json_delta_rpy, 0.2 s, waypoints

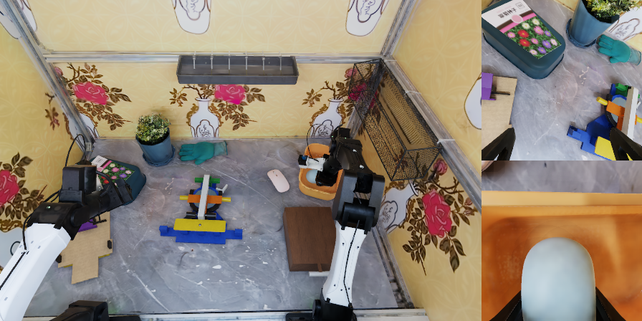R 498 -398 51, 26 9 -96, 91 -35 22, 58. L 311 290 220, 68 1 -73, 32 -90 29, 92. Camera -133 -62 902, 64 -2 -76, -2 -100 1

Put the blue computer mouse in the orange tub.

{"right": {"position": {"x": -1.6, "y": 0.0, "z": -14.2}, "rotation": {"roll": -0.1, "pitch": 0.0, "yaw": -0.2}, "grip": 0.58}, "left": {"position": {"x": 0.0, "y": 0.0, "z": 0.1}}}
